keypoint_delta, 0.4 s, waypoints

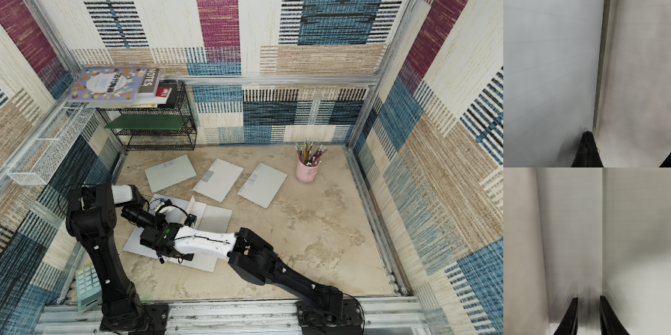R -250 884 328, -6 94 32, 96 15 -24, 23. L -316 891 386, 76 61 -23, 61 -79 -10, 0. Camera 905, 0 78 63, 100 0 0

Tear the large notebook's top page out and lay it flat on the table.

R502437497431472516481508504 L495515502479523491476520493
